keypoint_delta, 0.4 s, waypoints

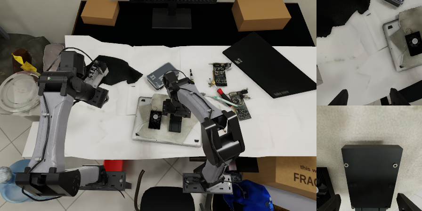R 75 830 330, 1 100 -1, 99 -1 -11, 78. L -228 644 332, 16 93 32, 91 -1 -41, 60. Camera 899, -1 91 41, 100 1 0

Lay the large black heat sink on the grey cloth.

R581418456494497537511499533 L500501500503499500494499502
